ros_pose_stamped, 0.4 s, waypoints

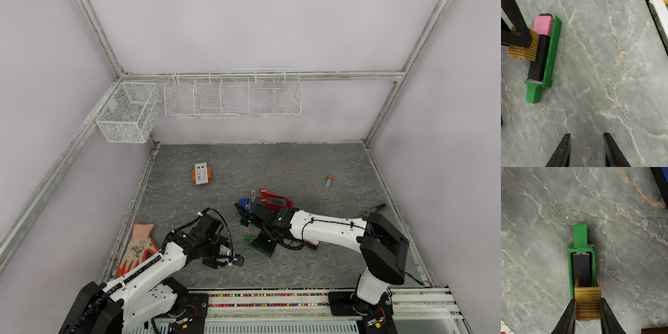R 193 12 55, 14 21 -97, 86 -52 1, 24. L 149 137 53, 12 -50 -86, -90 32 -30, 31. Camera -118 54 881, 63 0 -78, -1 -100 -1
right_pose: {position: {x: 0.1930, y: 0.0116, z: 0.0555}, orientation: {x: -0.863, y: -0.488, z: -0.116, w: 0.059}}
right_gripper: {position: 0.0237}
left_pose: {position: {x: 0.1488, y: 0.1367, z: 0.0528}, orientation: {x: 0.530, y: -0.806, z: 0.248, w: 0.091}}
left_gripper: {position: 0.0306}

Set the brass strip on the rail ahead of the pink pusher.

right_pose: {position: {x: 0.1901, y: 0.0151, z: 0.0529}, orientation: {x: -0.860, y: -0.491, z: -0.123, w: 0.062}}
right_gripper: {position: 0.0000}
left_pose: {position: {x: 0.1488, y: 0.1368, z: 0.0528}, orientation: {x: 0.530, y: -0.806, z: 0.247, w: 0.091}}
left_gripper: {position: 0.0323}
